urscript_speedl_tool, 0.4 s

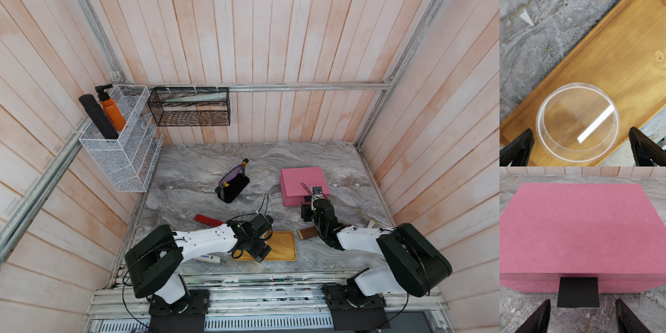R 255 824 463, -5 53 85, 100 -2 7, 62. L 17 851 299, 25 94 24, 72 -1 -70, 92. Camera 895, -1 78 63, 100 1 0

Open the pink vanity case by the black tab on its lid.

speedl(in_tool([0.001, 0.001, 0.001, 0.01, 0.00, 0.01]), a=5) # right
rq_move(83) # right
speedl(in_tool([0.001, 0.001, -0.002, -0.01, -0.01, 0.01]), a=5) # left
rq_move(0) # left
